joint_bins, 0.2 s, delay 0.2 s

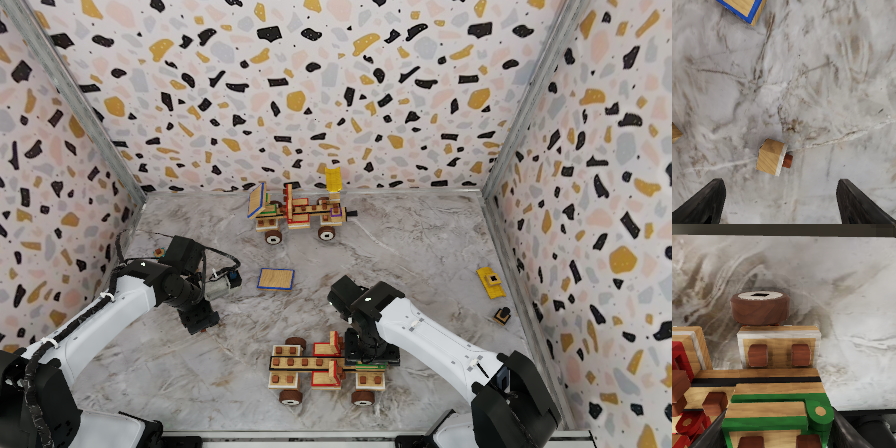R joints 41 81 60 -70 -1 43, 165 -157 99, -1 0 -100, -2 -100 0, 63. L joints -16 83 61 -53 1 46, 285 221 112, 24 -7 -97, -86 -48 -18, 77. Camera -118 -107 907, 63 2 -77, 0 -100 -3

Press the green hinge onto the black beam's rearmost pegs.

128 128 128 128 128 128 61 128 128 128 128 128 128 210
